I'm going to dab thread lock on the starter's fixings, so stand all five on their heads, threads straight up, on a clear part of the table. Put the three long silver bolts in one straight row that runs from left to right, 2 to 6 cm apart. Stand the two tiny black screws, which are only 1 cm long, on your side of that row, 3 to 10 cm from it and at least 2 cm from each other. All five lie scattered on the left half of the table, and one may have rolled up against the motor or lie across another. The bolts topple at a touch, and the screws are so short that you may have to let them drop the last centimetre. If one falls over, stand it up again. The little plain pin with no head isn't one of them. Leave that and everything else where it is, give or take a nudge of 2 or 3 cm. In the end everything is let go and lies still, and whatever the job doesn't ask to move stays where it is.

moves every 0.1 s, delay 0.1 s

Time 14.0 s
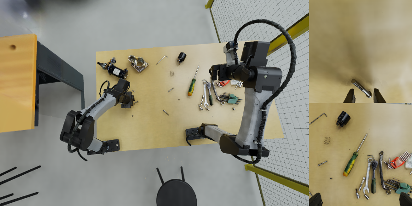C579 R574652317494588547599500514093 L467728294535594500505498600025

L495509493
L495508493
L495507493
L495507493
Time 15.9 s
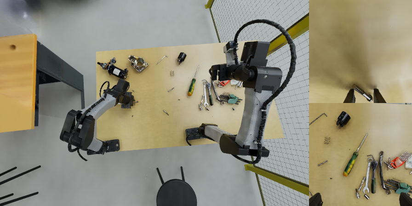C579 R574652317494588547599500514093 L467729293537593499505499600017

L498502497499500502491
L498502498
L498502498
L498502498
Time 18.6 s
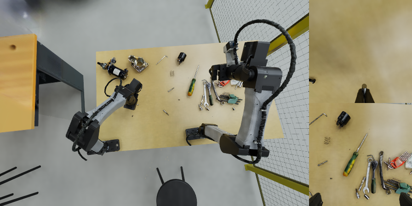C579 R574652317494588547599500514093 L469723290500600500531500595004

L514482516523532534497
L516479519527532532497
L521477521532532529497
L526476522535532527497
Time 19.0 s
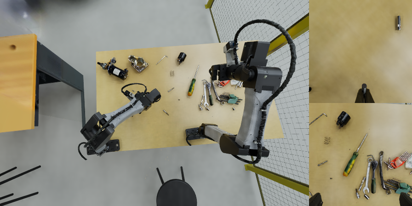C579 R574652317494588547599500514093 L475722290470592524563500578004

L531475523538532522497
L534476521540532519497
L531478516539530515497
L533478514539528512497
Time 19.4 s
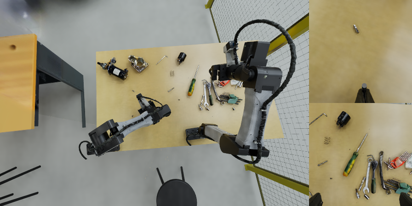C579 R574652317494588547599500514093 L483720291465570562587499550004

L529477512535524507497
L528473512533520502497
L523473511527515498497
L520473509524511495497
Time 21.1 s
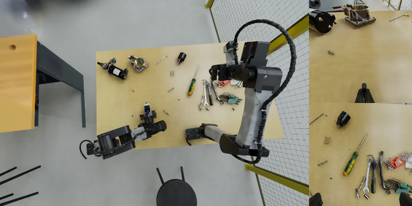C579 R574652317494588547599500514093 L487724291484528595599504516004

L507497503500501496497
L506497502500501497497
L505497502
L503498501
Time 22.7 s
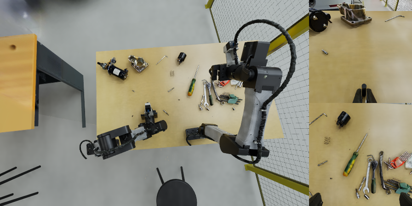C579 R574652317494588547599500514093 L490723291487529595599501514015

hold
hold
hold
L497498496500499501500
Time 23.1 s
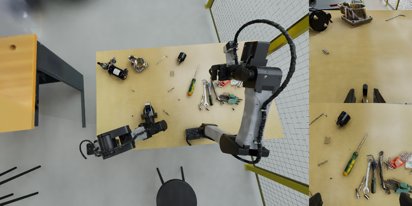C579 R574652317494588547599500514093 L489724291486530594599501514024

L493497492499498503500
L501490487498501502500
L511482483497505500500
L521481481492513498500
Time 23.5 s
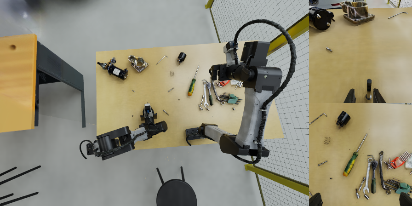C579 R574652317494588547599500514093 L489723289485531594599504514024

L525486482486520499500
L522498482479530503500
L518510481475539508500
L517516480473546512500
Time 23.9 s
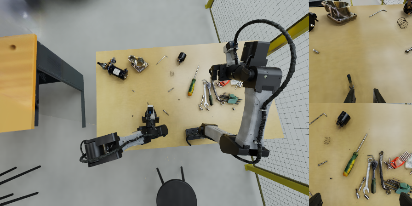C579 R574652317494588547599500514093 L495717283503542591600501496024

L519516481473550513500
L522513479473552514500
L521512475473554515500
L518512473474554519500
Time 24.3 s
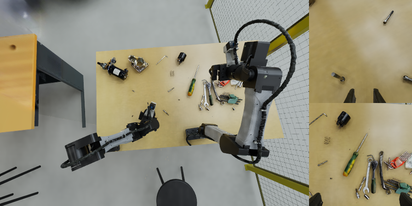C579 R574652317494588547599500514093 L497719281529565570590506457024

L518508474475554520500
L517503475477554521500
L513506475479553523500
L508512474480552527500
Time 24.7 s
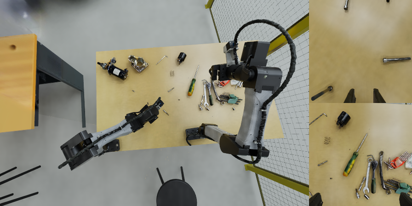C579 R574652317494588547599500514093 L502717280540583539562507422024

L503515474482552529500
L502512476485551530500
L501509479488550530500
L502508481491550531500
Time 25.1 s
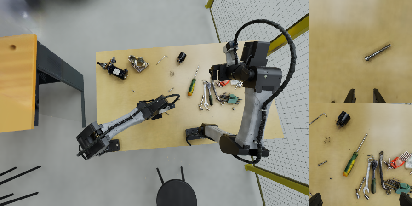C579 R574652317494588547599500514093 L507717279526596513519508402024

L502508482494550532500
L503509482499550532500
L503508485502548531500
L504509486505544528500
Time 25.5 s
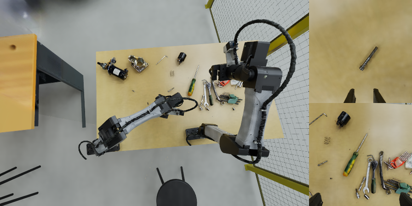C579 R574652317494588547599500514093 L515716278504600507472508404024

L506509488506540525500
L503510489504531520500
L501510491502523516500
L495509494500514511500
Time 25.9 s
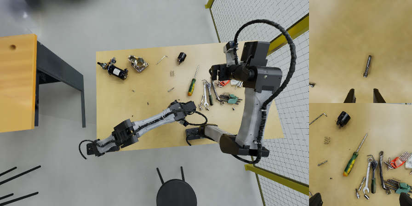C579 R574652317494588547599500514093 L521716275490598518438508422024

L493509496498508508500
L493509497497504506500
L494510496496503505500
L496510496496502504500
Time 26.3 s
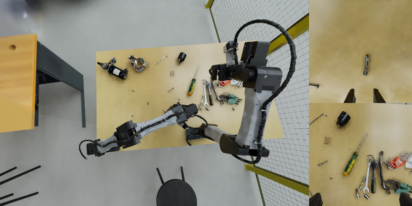C579 R574652317494588547599500514093 L521716275486597521432506427024

L496511495496502503500
L497510496496501503500
L498506497497501502500
L498504497
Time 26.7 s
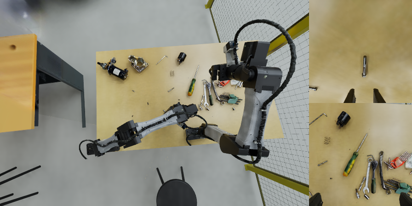C579 R574652317494588547599500514093 L520718275484597520430503428024

L500501498
hold
hold
hold
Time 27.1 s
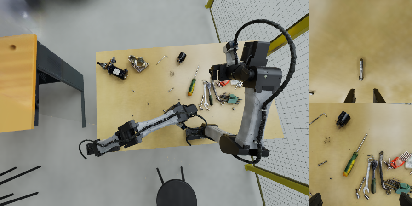C579 R574652317494588547599500514093 L519719274482597518430501429024

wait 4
L502507503501500498500
L504514505501501497500
L503521505
L501523503501502499500
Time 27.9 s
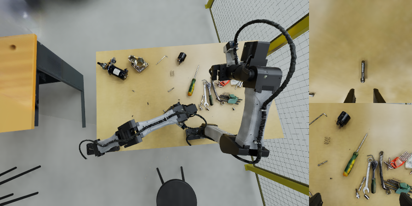C579 R574652317494588547599500514093 L520721275484597518430501429024

L501521502
L501519501
L501517501
L500515500
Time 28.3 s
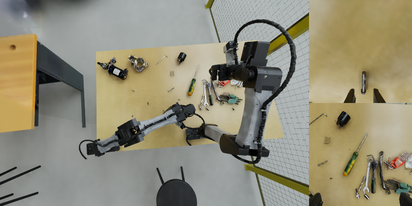C579 R574652317494588547599500514093 L519725275484597518429502429024

L500512500
L499511500500500501500
L499509500
L499509500
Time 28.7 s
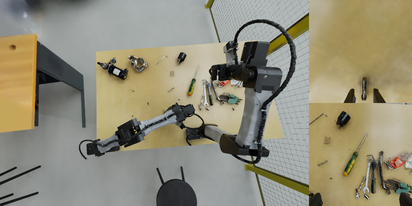C579 R574652317494588547599500514093 L519727275485597519429502429024

L499508500
L500507500
L500507500
L500507500
L500506500
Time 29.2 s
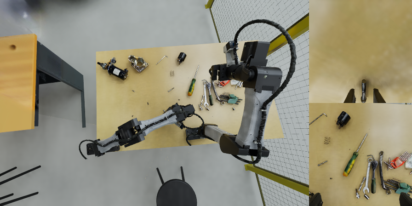C579 R574652317494588547599500514093 L519728275484597518429502429024

L499504500
L499502500
L498501500
L498501499
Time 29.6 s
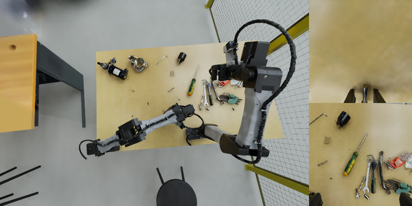C579 R574652317494588547599500514093 L520729275484597518429502429024

L499501500
L499501499
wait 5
L499501500500500500476
L499501500500500500476
L501500501500500500491
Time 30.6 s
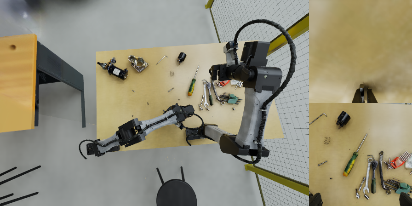C579 R574652317494588547599500514093 L518729275483597518429500430007

L503500502
L503500502
L504500502
L501497501
L499493499499500501498
L501484496496499498498
L506475494493499494498
L503458496487495486498
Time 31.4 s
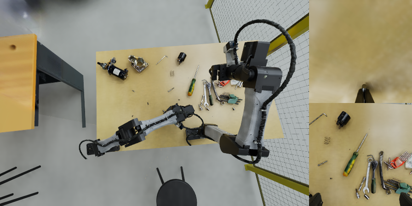C579 R574652317494588547599500514093 L519729275483597517429500429004

L499442498481491478498
L488426505477487468498
L481415510475483460498
L479420512476482453498
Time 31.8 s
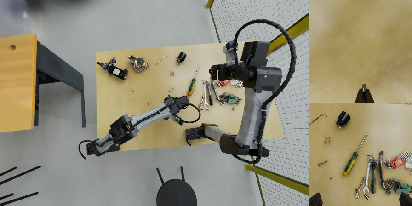C579 R574652317494588547599500514093 L515719277499600499439499421004

L483430512478483450498
L484446511481485448498
L486454513485486445498
L484464516489486445498
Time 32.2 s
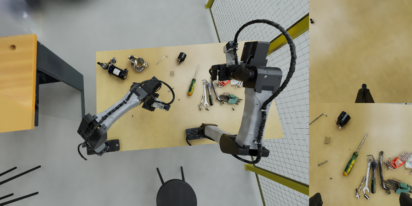C579 R574652317494588547599500514093 L500706283541590484462501407004

L482467519494486445498
L483473519498487449498
L483477517501488452498
L488479515505491458498
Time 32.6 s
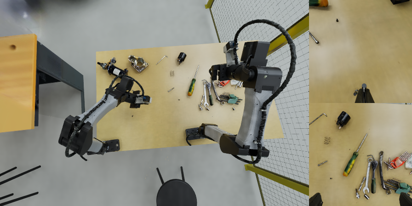C579 R574652317494588547599500514093 L488709287577563489486499401004

L490480514507493462497
L493480513510496468497
L493486512509497472497
L494494507507498478497
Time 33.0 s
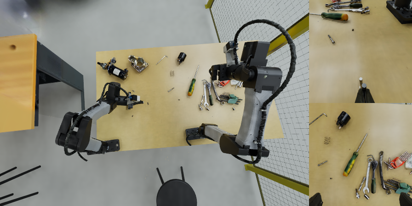C579 R574652317494588547599500514093 L481713290593537501501500400004

L494498503506499481497
L496501501506500486497
L497504500506501489497
L500503501505502492497
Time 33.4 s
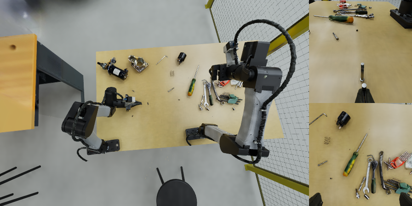C579 R574652317494588547599500514093 L478720289597525506507497400004

L501502500505503494497
L502496501505503495497
L502497501503502497497
L501497501502501498497
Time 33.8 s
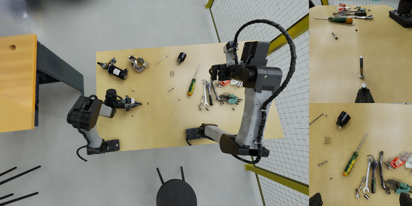C579 R574652317494588547599500514093 L478723289598520506506500400004

L501497501
L501497501
L501497500
L501497500
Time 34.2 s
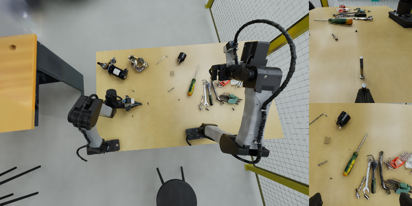C579 R574652317494588547599500514093 L478723289598520505505501400004

L501497500
L501497500
L501497500
L501497500
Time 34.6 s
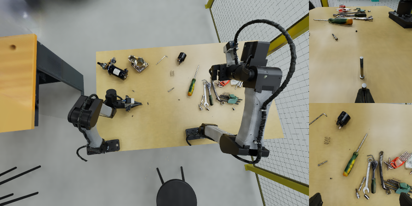C579 R574652317494588547599500514093 L478723289598519505506500400004

L500497500
L500497500
L500497500
L500497500
L500497500501501499522
L500497500501501499522
R500506501498509501500 L497499496498502500516
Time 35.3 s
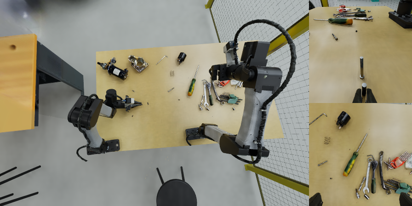C579 R574652317494588547599500514093 L478723289598519505506500400016

R500512502496519502500 L494501491495503501500
R487529503491526504488 L486494494494501502500
R475542503487530504488 L481486499495498503500
R463555504483532506483 L472477503494492506500
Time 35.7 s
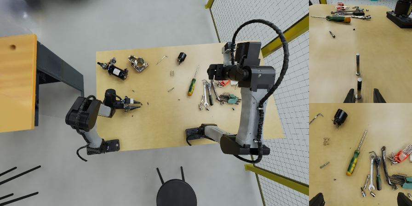C579 R571656317497590542600503501085 L476722288598521504505496400024

R460561505482535506489 L467474502492487510500
R458564506481538508483 L459472498489478515512
R457564505482539508488 L452475494486472519512
R455564506482540510483 L446477490482466521515
